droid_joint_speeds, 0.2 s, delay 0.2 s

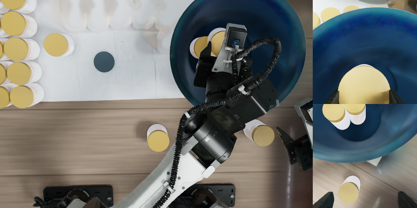R joints -43 93 94 -83 -24 -71, 274 -340 222, 38 21 -90, 50 -87 1, 75. L joints -46 122 117 -44 -21 -32, 431 -181 199, 68 -18 -71, -15 -98 10, 54. Camera 431 -17 855, -18 -3 -98, 0 -100 3

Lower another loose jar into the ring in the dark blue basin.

[0.00, 0.00, 0.00, 0.00, 0.00, 0.00, 0.20, 0.07, 0.32, 0.37, -0.06, 0.03, 0.03, 0.55]
